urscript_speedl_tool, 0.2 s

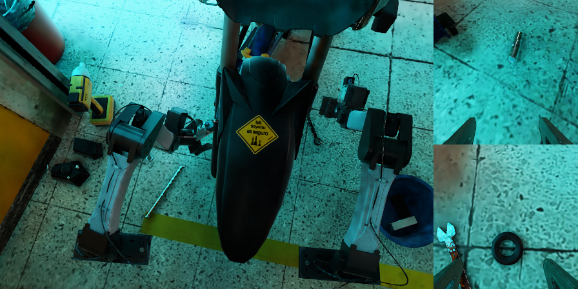R 412 1078 470, 9 81 58, 98 2 -18, 88. L -62 1089 347, 72 67 18, 28 -4 -96, 70. Camera 1165, -3 96 28, 100 3 0

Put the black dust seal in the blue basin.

speedl(in_tool([-0.011, 0.002, 0.035, 0.00, -0.01, -0.01]), a=5) # right
rq_move(11) # right
speedl(in_tool([-0.004, -0.002, -0.001, 0.00, -0.02, -0.01]), a=5) # left
rq_move(62) # left
